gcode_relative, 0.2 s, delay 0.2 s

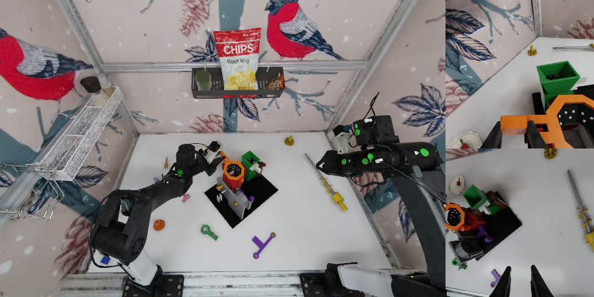R 290 -261 305, 50 21 -84, -1 -97 -25, 22. L 438 71 179, 62 -73 -28, -78 -58 -22, 26. Camera -51 62 798, 65 0 -76, -1 -100 -1

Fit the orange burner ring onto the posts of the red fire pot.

T1 G91 G1 X0.0 Y0.0 Z0.0 A0.0 B0.0 C0.0 S22.6
T2 G91 G1 X0.8 Y1.1 Z-0.7 A-0.5 B0.7 C0.1 S0.0
